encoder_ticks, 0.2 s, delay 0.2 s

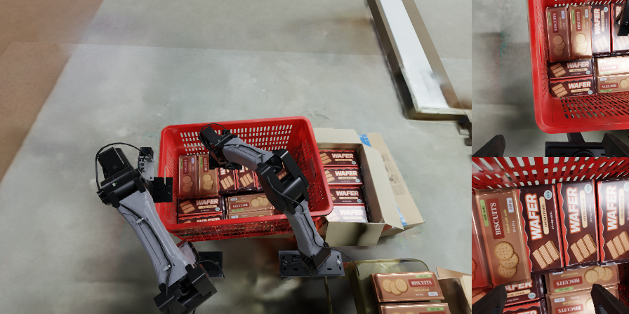R joints 42 127 95 -45 14 42, 374 83 561, 31 -4 -95, -4 -100 3, 79. L joints 35 61 70 -81 13 32, 182 288 764, 37 0 -93, 2 -100 0, 91. Camera -104 46 1480, 48 0 -88, -1 -100 0
2524,3489,3126,1534,2210,2521,79,2443,2737,2843,1132,2192,2413,91

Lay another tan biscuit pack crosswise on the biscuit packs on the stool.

2553,3629,3280,1539,2197,2502,78,2444,2737,2843,1132,2192,2413,92
